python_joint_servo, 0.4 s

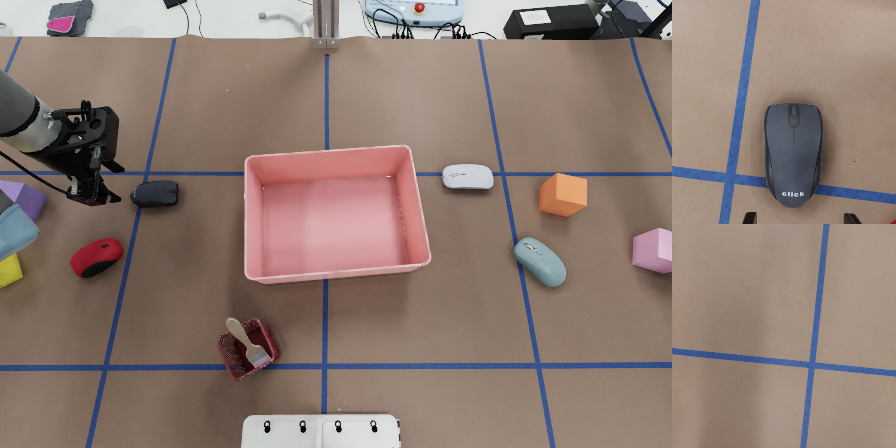R joints 84 -85 89 -88 132 3, 546 -771 205, 2 -4 -100, 10 -99 4, 33. L joints -51 -108 -89 -110 -126 31, 536 400 77, 1 -7 -100, -99 -12 0, 62. Camera 228 -18 684, 34 -1 -94, -1 -100 1
right.servo_j([1.474, -1.477, 1.561, -1.544, 2.298, 0.058])
right.gripper.move(0.033)
left.servo_j([-0.897, -1.893, -1.560, -1.921, -2.193, 0.538])
left.gripper.move(0.062)

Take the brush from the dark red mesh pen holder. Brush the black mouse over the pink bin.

right.servo_j([1.273, -1.370, 1.673, -1.702, 2.309, -0.067])
